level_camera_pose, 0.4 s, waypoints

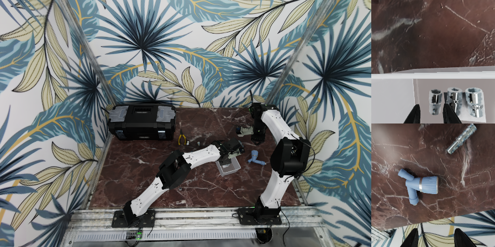R 413 754 454, 25 96 -9, 33 0 94, 38. L 238 855 404, 30 90 33, 20 28 -94, 26. Camera 896, 1 79 61, 100 -1 0
R603688363525596491533500594038 L560714351530590533520528406026

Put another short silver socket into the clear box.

L562712351533588535521529407026
